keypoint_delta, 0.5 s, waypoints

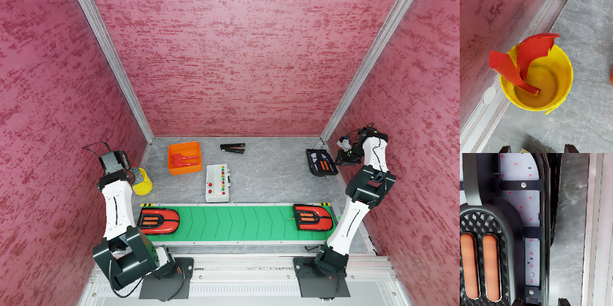R 571 772 572, -13 97 22, 99 13 0, 23. L -415 687 424, -31 79 53, 86 0 51, 36. Camera 892, 1 77 64, 100 -1 0

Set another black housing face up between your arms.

R496536516515500511494497511 L500501499496499498504499503
